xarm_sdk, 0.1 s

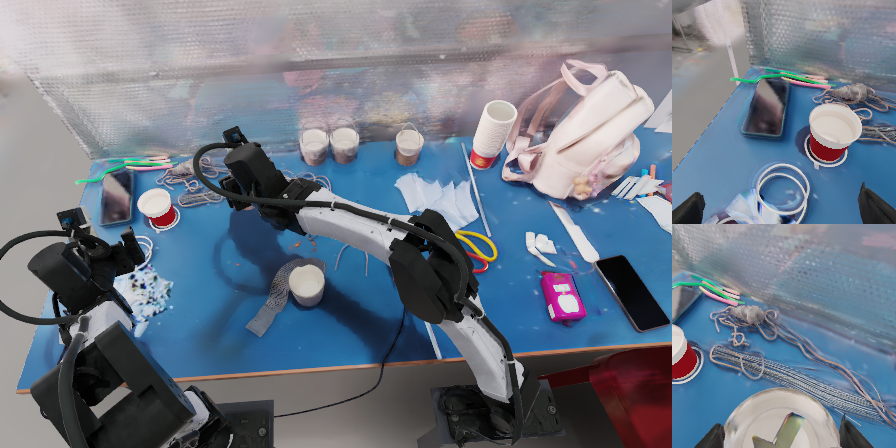R 463 203 171, 76 42 -49, 48 -88 -1, 63. L 339 461 153, 90 25 -37, 27 -96 1, 88. Camera -95 36 828, 54 -2 -84, -7 -100 -1
right.set_servo_cartesian([462.7, 203.3, 170.7, -178.7, -60.9, 27.6])
right.set_gripper_position(587)
left.set_servo_cartesian([339.3, 461.3, 153.5, 178.8, -68.4, 16.7])
left.set_gripper_position(815)

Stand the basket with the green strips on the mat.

right.set_servo_cartesian([444.4, 249.0, 135.3, -180.9, -58.3, 39.5])
right.set_gripper_position(561)
left.set_servo_cartesian([339.3, 461.3, 153.5, 178.8, -68.3, 16.7])
left.set_gripper_position(809)
